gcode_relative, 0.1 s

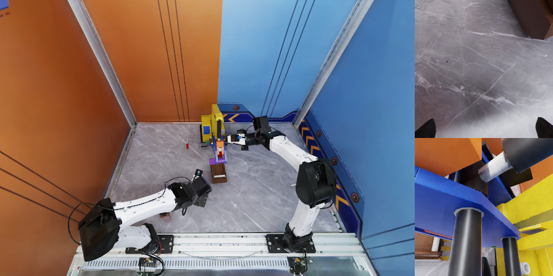R 418 -55 201, 24 85 -47, 85 5 52, 0. L 203 119 76, 49 -7 -87, -31 -94 -10, 95. Camera -128 55 874, 65 0 -76, 0 -100 0

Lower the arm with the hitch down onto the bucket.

T1 G91 G1 X0.6 Y-1.0 Z0.0 A0.2 B0.0 C-0.2 S0.0
T2 G91 G1 X3.3 Y0.8 Z7.0 A-4.7 B1.3 C-2.5 S95.1
